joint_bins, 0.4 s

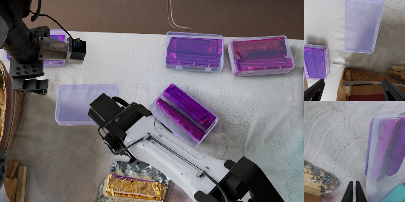R joints 47 109 75 -59 22 -4, 276 -31 69, 25 -28 -92, 72 -58 38, 6. L joints 1 116 115 -86 3 83, 394 232 181, 4 -4 -100, -99 -13 -4, 93. Camera 61 -27 816, 40 2 -92, 5 -100 0

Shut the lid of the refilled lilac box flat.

93 131 151 116 107 93 15 128 128 128 128 128 128 255
